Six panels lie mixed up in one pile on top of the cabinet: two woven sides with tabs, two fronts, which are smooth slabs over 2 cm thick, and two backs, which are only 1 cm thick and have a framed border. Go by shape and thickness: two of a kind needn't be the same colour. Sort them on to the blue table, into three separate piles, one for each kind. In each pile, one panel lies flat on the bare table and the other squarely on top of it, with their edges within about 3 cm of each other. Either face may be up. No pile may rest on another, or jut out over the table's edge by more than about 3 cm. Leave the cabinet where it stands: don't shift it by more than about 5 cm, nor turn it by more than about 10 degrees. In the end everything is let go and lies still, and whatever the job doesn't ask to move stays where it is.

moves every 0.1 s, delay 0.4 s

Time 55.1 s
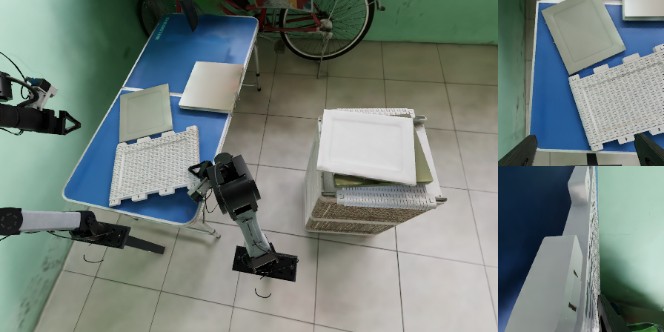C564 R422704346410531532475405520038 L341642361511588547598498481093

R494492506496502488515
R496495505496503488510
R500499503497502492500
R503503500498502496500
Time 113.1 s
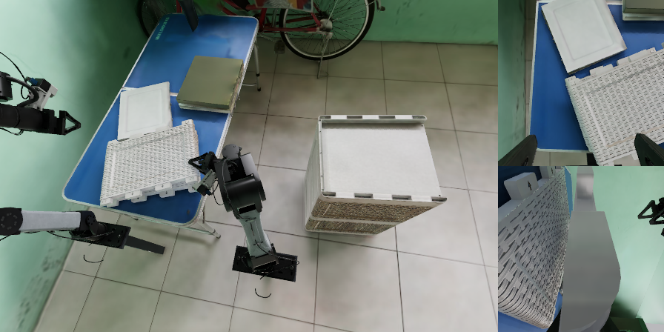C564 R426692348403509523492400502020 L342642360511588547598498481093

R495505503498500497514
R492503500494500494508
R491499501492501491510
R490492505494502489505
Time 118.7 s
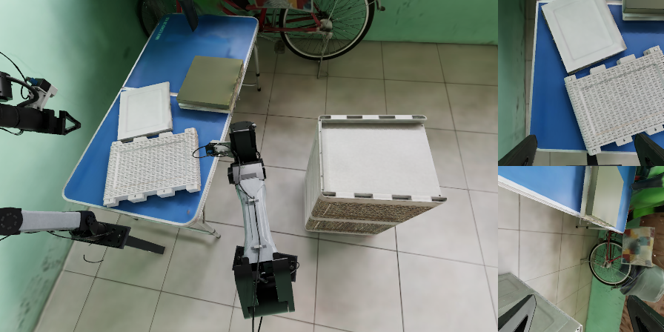C564 R478665355487559580500419559091 L342642360511588547598498481093

R506514502497502498500
R506514502497502498500
R506514501497502498500
R505514501497502499500
R505514501496502499500
R505514501496502499500
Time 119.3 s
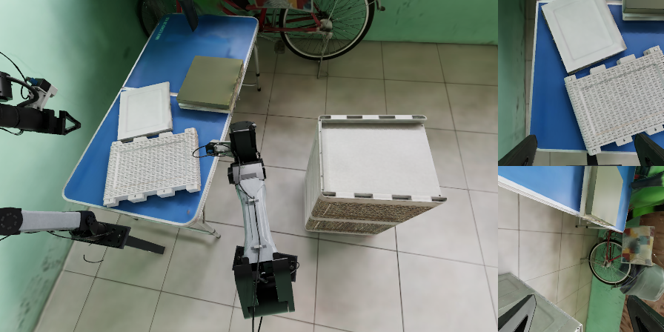C564 R478665355488559580501419559091 L342642360511588547598498481093

R505514501496501499500
R505514501497501499500
R505514501497501499500
R506514501497502498500
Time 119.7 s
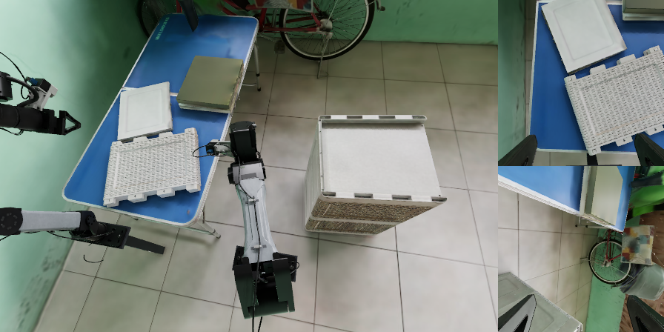C564 R478665355488558580501419559091 L342642360511588547598498481093

R506514500496502498500
R505514500496502498500
R505514501496501499500
R505514501496501499500
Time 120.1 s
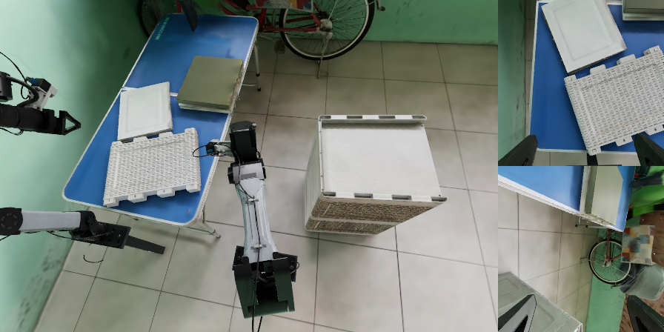C564 R478665355488558580501419559091 L342642360511588547598498481093

R504514500496501499500
R505513500497501498500
R505513500497501498500
R505513500497501498500
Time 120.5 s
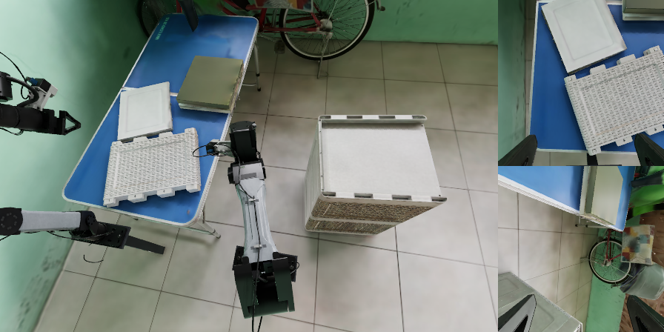C564 R478665356489558580501419559091 L342642360511588547598498481093

R505513500497501498500
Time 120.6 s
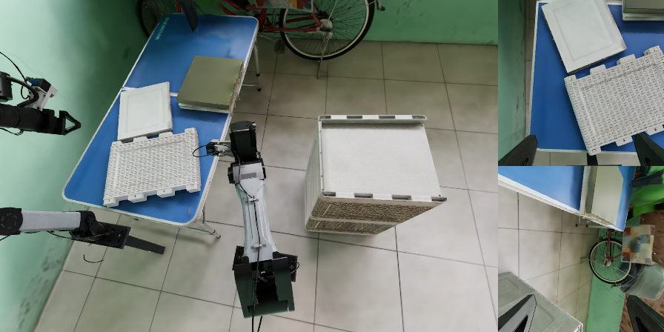C564 R478665356489559580501419559091 L342642360511588547598498481093

done
